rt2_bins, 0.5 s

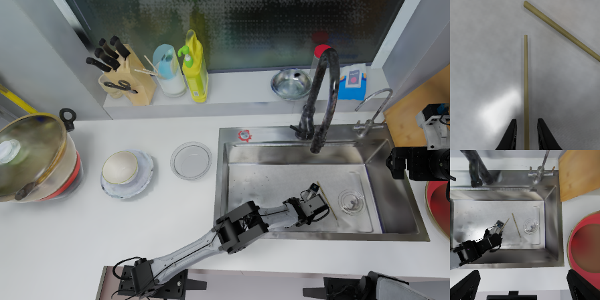R 269 -354 526, 47 -1 -88, 1 -100 2, 95. L 307 -202 21, 41 -25 -88, -53 -85 -1, 24. Camera -1 0 1068, 48 12 -87, 6 -99 -10

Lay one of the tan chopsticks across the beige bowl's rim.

0 128 128 128 128 128 128 0 128 128 119 128 128 128 191
